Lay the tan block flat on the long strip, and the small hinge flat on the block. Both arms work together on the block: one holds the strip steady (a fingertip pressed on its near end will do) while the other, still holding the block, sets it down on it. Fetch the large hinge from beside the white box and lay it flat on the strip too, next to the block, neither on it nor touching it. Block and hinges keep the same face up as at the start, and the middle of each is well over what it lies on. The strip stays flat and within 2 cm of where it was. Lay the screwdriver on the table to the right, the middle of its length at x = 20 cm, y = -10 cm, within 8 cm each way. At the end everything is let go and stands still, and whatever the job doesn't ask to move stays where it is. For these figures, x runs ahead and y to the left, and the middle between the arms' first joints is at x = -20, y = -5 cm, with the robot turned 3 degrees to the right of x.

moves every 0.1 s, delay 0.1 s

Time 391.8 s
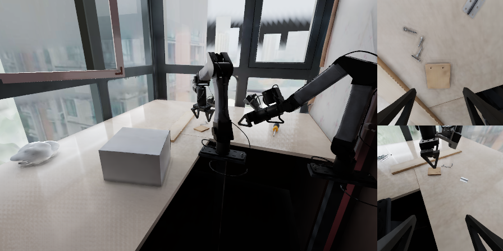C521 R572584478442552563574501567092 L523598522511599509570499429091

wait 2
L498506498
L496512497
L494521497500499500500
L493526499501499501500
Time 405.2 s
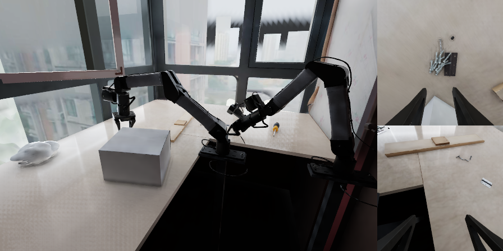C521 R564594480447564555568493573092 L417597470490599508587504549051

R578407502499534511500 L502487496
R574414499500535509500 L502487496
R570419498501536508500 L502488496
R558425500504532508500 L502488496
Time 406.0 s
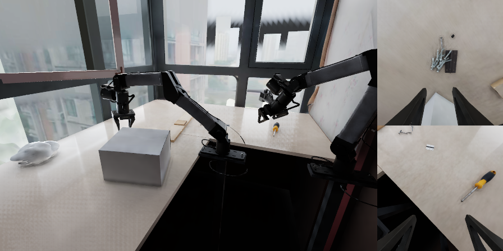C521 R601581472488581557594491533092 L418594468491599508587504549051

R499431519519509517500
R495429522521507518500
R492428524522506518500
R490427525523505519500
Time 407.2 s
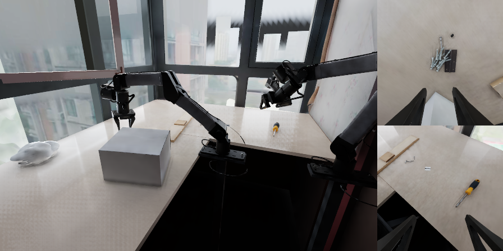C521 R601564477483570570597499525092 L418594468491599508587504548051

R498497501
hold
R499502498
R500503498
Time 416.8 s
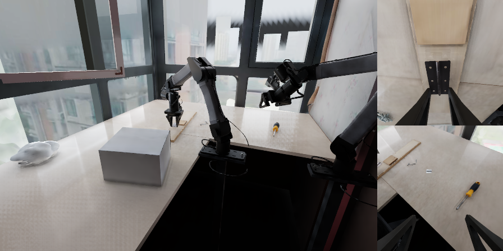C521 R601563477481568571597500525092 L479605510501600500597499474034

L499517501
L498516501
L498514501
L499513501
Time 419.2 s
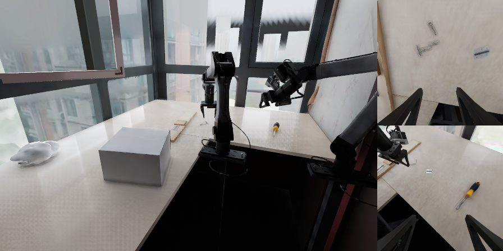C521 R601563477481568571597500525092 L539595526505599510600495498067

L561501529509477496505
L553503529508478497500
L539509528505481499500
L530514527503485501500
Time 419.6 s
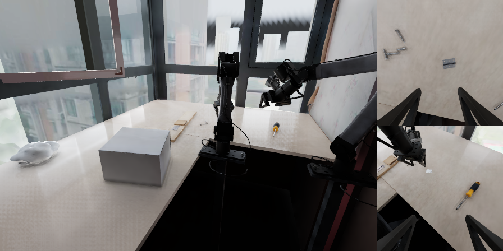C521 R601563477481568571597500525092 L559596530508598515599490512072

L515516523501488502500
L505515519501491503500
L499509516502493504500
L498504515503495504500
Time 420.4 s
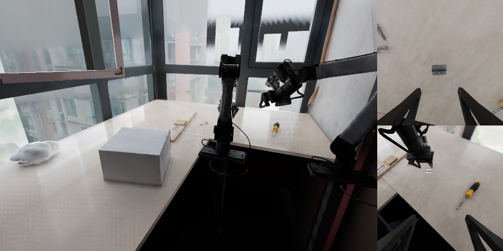C521 R601563477481568571597500525092 L563600532507599513597490520072

L499503511503498503500
L500501508503499502500
L500500505
L500499502
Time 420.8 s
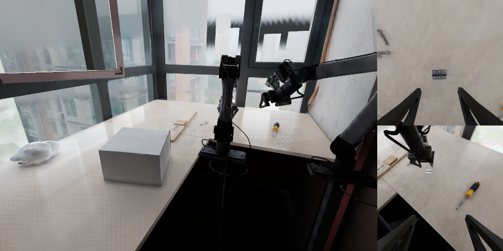C521 R601563477481568571597500525092 L563601535504599516597492522072

hold
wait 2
L500505499497500500500
L501510499495500501500
L502519499492501502500
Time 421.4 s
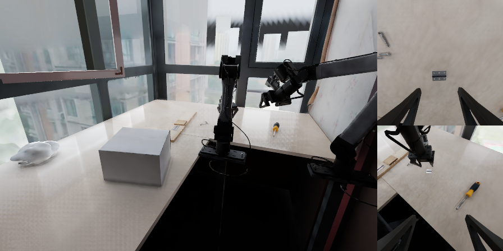C521 R601563477481568571597500525092 L563601536504599516597492522072

L501525495489501503500
L500525493488501503500
L499522490487500503500
L498517489489500502500
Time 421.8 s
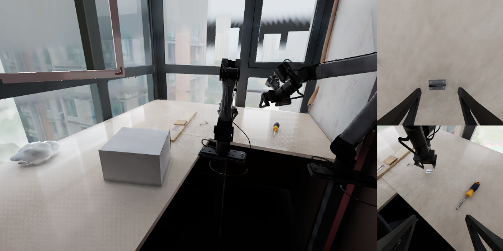C521 R601563477481568571597500525092 L564609538502600509597496522072

L497515488490500502500
L497513487491500502500
L497511488492500502500
L497508488493500501500
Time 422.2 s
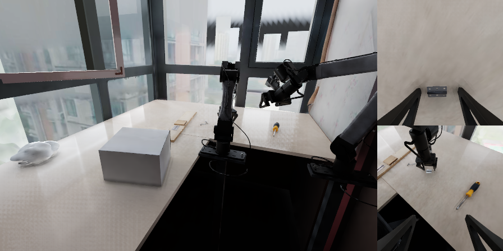C521 R601563477481568571597500525092 L564613538501600505598498522072

L497505488494500501500
L498505488494500501500
L497505488494500501500
L497505488494500501500
L497505488494500501500
L498505489494500501500
L498505490495500501500
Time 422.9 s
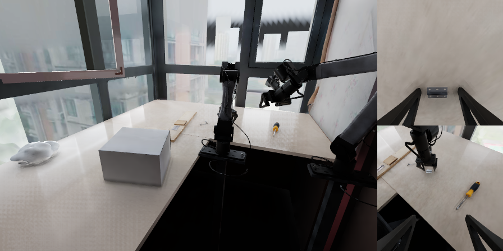C521 R601563477481568571597500525092 L564613538501600504598498522072

L498504491496500501500
L498504492496500500500
L498504492496500501500
L499504492496500501500
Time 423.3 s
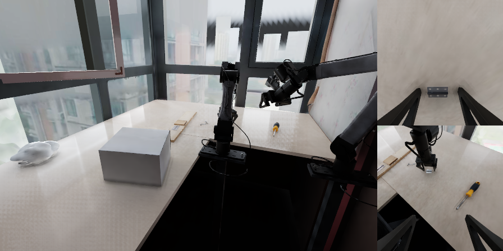C521 R601563477481568571597500525092 L564613537501600503598499522072

L499504493497500500500
L499504494
L499504495
L499504495
L499504495
L499504495
L499504495
L499504495
L499504495
L499504495
L499504495
L499504495
L499504495498500501460
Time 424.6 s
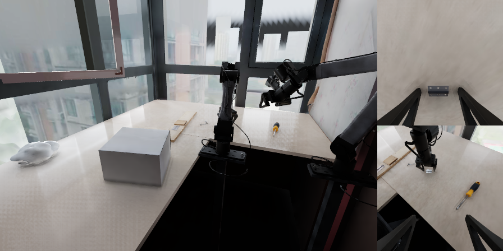C521 R601563477481568571597500525092 L564613537500600502597499522072

L499504495498500501460
L497503497499501501474
L497504498499501501490
L497503498499501501491
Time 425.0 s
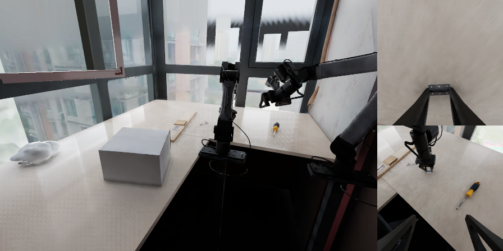C521 R601563477481568571597500525092 L564613536501600501597498523038

L497503499499501501491
L497495499
L498487498
L498472498
L498457501
L487442509504503500490
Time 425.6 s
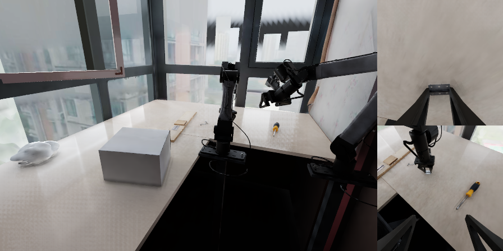C521 R601563477481568571597500525092 L563612530499600491597503522038

L477429521510505499490
L453438523512510498490
L432447522512513498490
L419454522514516498490
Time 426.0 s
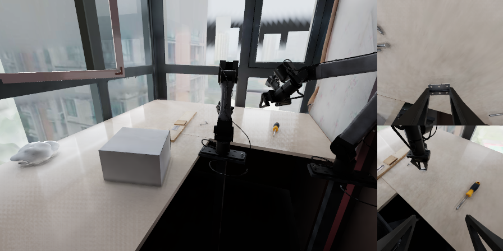C521 R601563477481568571597500525092 L552604531500599486598503518038

L417457524516519498490
L419458526517522499490
L419458528518524500490
L417461529518525501490
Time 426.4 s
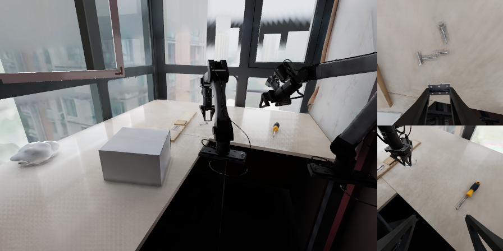C521 R601563477481568571597500525092 L525601531503599487600497506038

L415468526515524502490
L419477523512524502490
L423481520510523503490
L438488518510520503490
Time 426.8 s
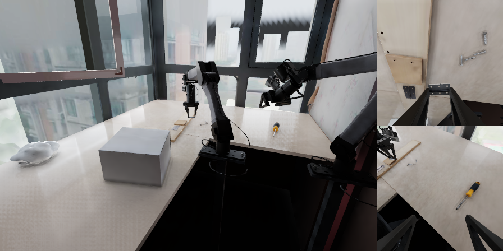C521 R601563477481568571597500525092 L500599534505599491599494489038

L450493517511517504490
L469499515511512505490
L481501518511508505490
L486499522512505506490
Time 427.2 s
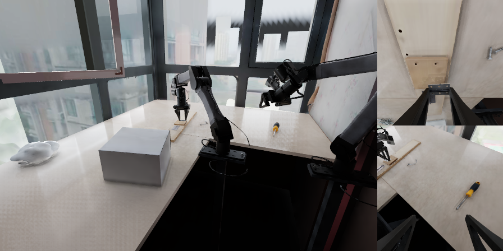C521 R601563477481568571597500525092 L491604533507599488597490478038

L486498524513504507490
L485494525514503507490
L485489525513502507490
L485488525513502507490
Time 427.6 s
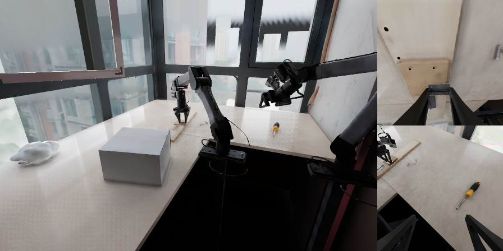C521 R601563477481568571597500525092 L491607532507599488597490476038

L485488525513501507490
L485488525513501507490
L485488525513501507490
L486488524513501507490
L487488523512501506490
L488488521511500506490
L492488514508500504490
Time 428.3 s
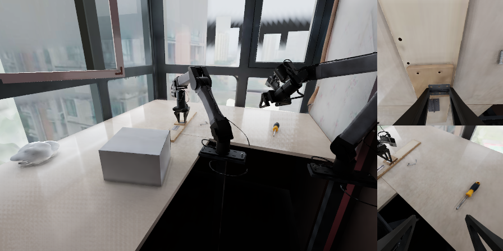C521 R601563477481568571597500525092 L488607537504600495597495475038

L495488508505500503490
L498488503503500501490
L499488500
L500489499
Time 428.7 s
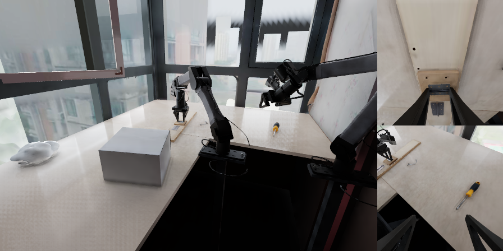C521 R601563477481568571597500525092 L487606539502600499597498474038

L500492499
L500496498
L501500498
L501501497
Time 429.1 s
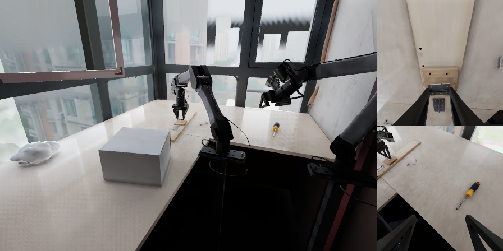C521 R601563477481568571597500525092 L487604540500600501597500474038

L502502496
L502502497
L501503497
L501503498
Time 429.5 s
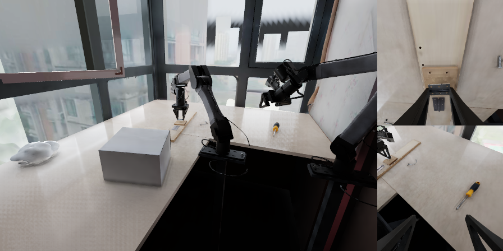C521 R601563477481568571597500525092 L487604539501600500597499474038

L501503499
L501503499
L501503499
L500503499
L500507500
L501513499
L501516500
L500519499
L500516501
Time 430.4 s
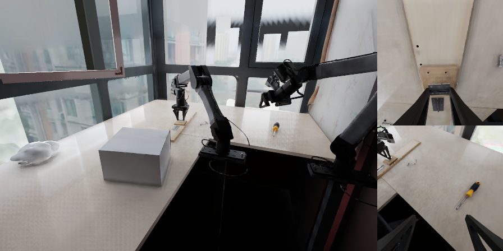C521 R601563477481568571597500525092 L487605538501600499597498474038

L499514502
L499511502500500501516
L499510502500500500516
L500509501500500500512
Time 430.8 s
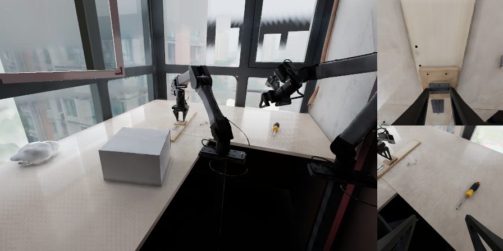C521 R601563477481568571597500525092 L487606538501600499597499474053

L500508501
L500501501
L500493500
L500480498
L499468497
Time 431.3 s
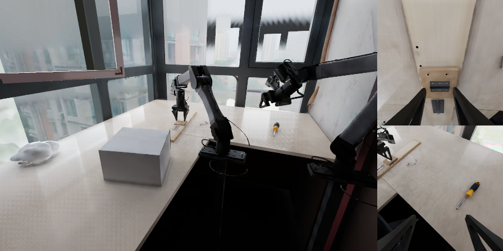C521 R601563477481568571597500525092 L487605539501600500597499474053

L498458492504500499500
L497453486508500497500
L499455482509500496500
L502459483510500495500
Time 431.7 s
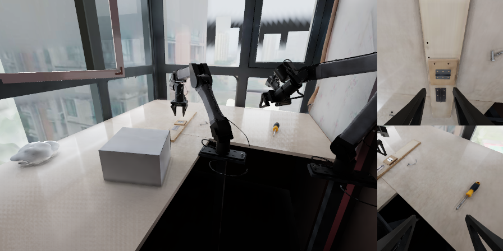C521 R601563477481568571597500525092 L483593536500600505597502475053

L507472488507501495500
L510485493505502494500
L511495496503502494500
L510499497502501495500
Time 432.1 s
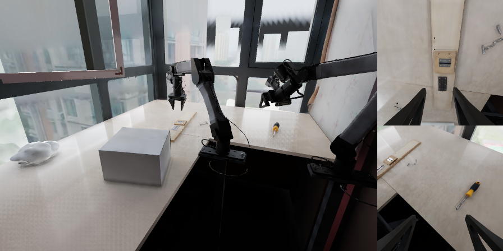C521 R601563477481568571597500525092 L483586534501599511597502475053

L509497498502501496500
L508494500502501497500
L507493501503501497500
L507493501503501497500
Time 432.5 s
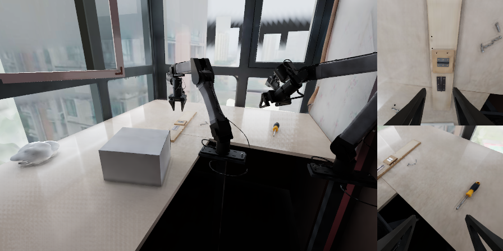C521 R601563477481568571597500525092 L483587533502599511597500475053

L506494500502500497500
L505496499
L503500499
L502502499
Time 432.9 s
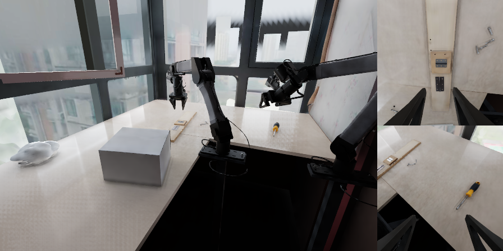C521 R601563477481568571597500525092 L485585533504599513597499474053

L500502499
L500502500
L500502500
L499502500
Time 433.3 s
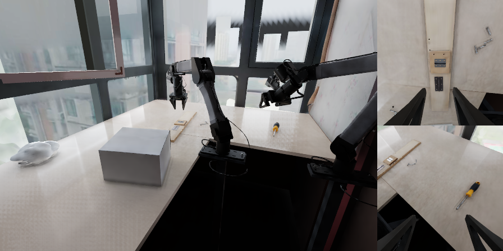C521 R601563477481568571597500525092 L485585533505599513597499474053

L499502500
L499502500
L499502500
L499502500
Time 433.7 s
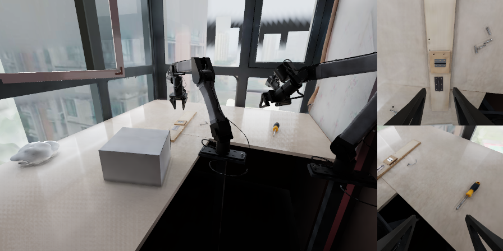C521 R601563477481568571597500525092 L485585533505599513597498474053

L499502500
L499502500
hold
hold
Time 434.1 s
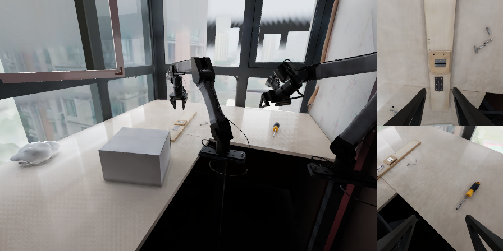C521 R601563477481568571597500525092 L485585533505599513597498474053

hold
hold
hold
hold
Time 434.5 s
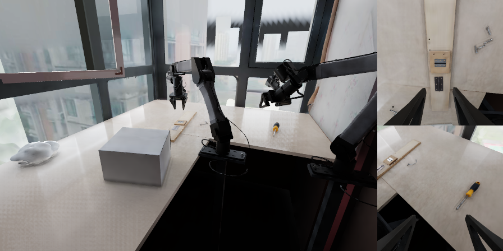C521 R601563477481568571597500525092 L485585533505599513597498474053

done
